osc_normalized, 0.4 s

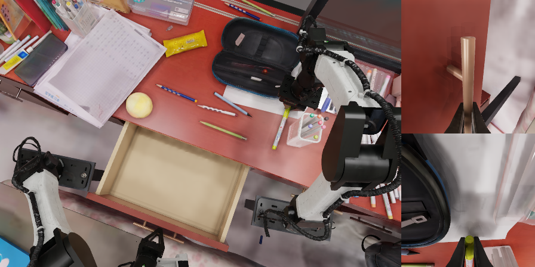R 297 -271 186, -20 3 -98, -18 -98 0, 11. L -124 21 68, 70 -10 -71, -70 11 -71, 9. Camera 28 -74 1027, 17 3 -99, 20 -98 0

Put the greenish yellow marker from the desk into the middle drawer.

[-0.035, 0.225, 0.389, 0.001, -0.010, 0.254, 1.00, 0.000, 0.000, 0.000, 0.000, 0.000, 0.000, 1.00]
